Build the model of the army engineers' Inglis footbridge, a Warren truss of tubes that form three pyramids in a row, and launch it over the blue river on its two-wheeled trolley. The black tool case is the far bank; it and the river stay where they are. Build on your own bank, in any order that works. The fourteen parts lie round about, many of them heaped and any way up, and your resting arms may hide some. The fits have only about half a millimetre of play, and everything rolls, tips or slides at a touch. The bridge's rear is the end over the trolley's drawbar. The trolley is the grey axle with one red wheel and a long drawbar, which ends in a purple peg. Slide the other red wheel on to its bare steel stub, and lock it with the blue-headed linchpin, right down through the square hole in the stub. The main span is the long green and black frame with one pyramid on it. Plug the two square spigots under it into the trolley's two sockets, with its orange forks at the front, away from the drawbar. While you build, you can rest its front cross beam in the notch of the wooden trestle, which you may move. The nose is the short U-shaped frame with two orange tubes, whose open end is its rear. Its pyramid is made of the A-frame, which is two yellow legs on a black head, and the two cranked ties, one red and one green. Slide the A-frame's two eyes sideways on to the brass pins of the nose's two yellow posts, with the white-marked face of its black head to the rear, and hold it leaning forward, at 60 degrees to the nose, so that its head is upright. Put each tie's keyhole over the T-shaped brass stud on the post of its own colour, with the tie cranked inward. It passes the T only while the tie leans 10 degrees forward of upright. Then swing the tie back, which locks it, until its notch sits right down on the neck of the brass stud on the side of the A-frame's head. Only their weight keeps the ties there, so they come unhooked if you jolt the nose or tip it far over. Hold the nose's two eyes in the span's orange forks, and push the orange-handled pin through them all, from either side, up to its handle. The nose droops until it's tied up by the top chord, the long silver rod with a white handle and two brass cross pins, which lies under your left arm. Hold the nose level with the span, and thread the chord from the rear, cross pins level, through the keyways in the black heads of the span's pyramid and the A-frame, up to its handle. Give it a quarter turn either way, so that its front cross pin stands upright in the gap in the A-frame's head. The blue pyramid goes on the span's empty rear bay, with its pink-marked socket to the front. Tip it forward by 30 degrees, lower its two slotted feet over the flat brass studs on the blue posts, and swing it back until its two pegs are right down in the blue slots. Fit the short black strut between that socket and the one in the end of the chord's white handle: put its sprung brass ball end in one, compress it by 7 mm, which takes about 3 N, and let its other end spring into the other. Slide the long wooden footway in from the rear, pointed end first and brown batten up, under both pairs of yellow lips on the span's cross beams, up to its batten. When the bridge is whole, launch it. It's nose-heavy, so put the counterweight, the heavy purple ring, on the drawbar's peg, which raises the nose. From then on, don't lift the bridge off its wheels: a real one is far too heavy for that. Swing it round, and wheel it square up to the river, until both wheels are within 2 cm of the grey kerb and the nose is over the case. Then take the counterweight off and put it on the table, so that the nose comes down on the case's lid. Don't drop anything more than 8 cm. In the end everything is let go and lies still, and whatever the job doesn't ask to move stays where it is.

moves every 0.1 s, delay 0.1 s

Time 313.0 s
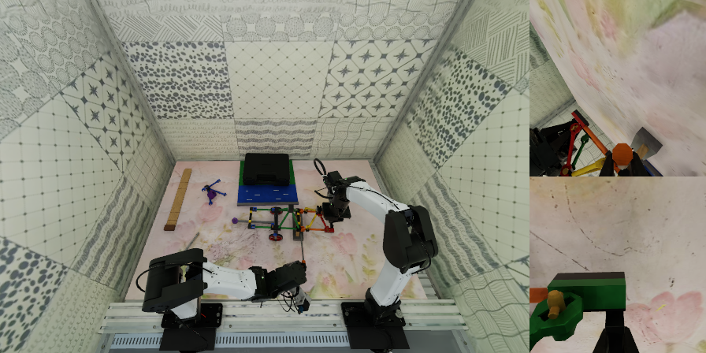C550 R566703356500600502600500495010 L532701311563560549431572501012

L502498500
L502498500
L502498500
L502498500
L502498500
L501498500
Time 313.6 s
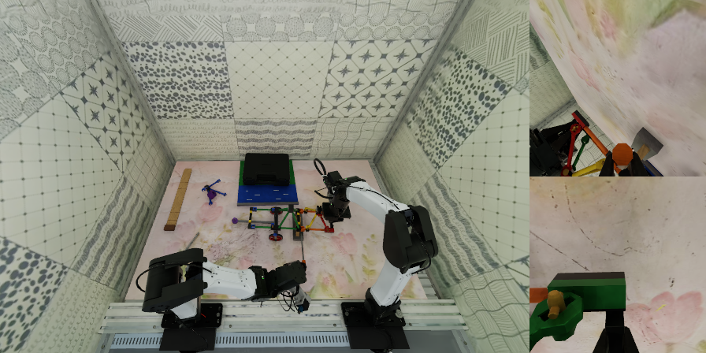C550 R566703356500600502600500495010 L532701311563560549431572501012

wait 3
L501500503
L502500506501500499490
L502500506
L502501504
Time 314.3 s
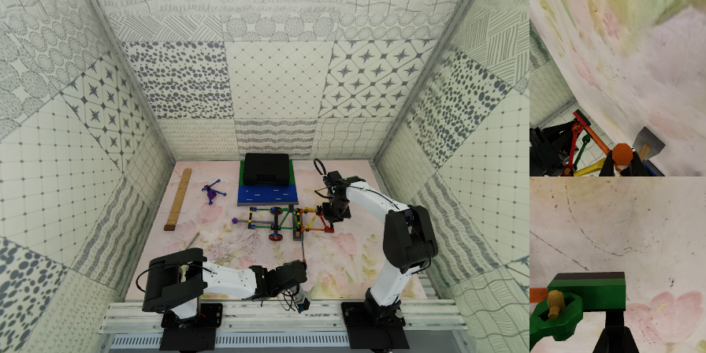C550 R566703356500600502600500495010 L532700312563560550431572502012

L503501502
L503501501
L503501501
L503502501
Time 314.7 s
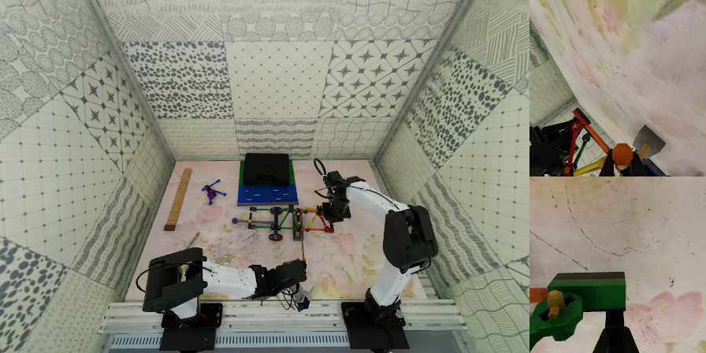C550 R566703356500600502600500495010 L533700312563559550431572502012

L502502501
L501502501
hold
hold
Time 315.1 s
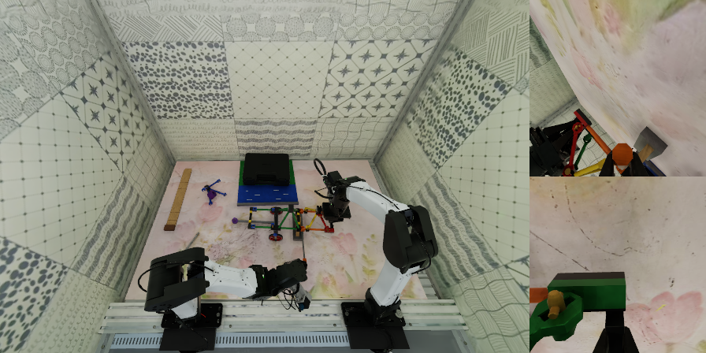C550 R566703356500600502600500495010 L533700312564559550432573502012

hold
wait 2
L499503501
L498505503501501501490
L499503505
